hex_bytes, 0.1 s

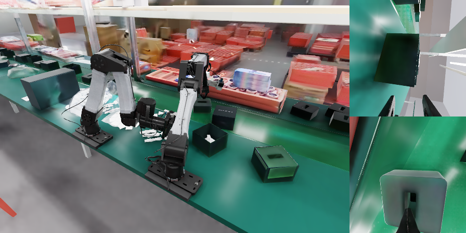R 164 475 1006, 19 96 21, -6 23 -97, 0. L 38 473 671, 97 20 -15, 20 -98 -3, 39. Camera 545, -1 52 86, 100 1 0

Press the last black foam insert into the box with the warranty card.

7F4803818808800800FFF800800800800800800926
